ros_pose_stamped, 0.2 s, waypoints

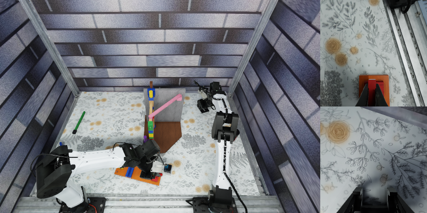R 609 -349 14, 46 17 -87, 34 -94 -1, 58. L 123 -45 69, -12 -51 -85, -97 26 -2, 10. Camera -122 -53 875, 64 0 -77, 0 -100 0
right_pose: {position: {x: 0.6090, y: -0.3488, z: 0.0143}, orientation: {x: -0.953, y: -0.166, z: -0.251, w: 0.048}}
right_gripper: {position: 0.0577}
left_pose: {position: {x: 0.1233, y: -0.0452, z: 0.0691}, orientation: {x: 0.583, y: -0.766, z: 0.174, w: 0.210}}
left_gripper: {position: 0.0098}

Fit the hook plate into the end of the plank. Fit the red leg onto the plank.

right_pose: {position: {x: 0.6110, y: -0.3488, z: 0.0163}, orientation: {x: -0.952, y: -0.168, z: -0.252, w: 0.043}}
right_gripper: {position: 0.0170}
left_pose: {position: {x: 0.1222, y: -0.0376, z: 0.0589}, orientation: {x: 0.595, y: -0.762, z: 0.160, w: 0.200}}
left_gripper: {position: 0.0000}
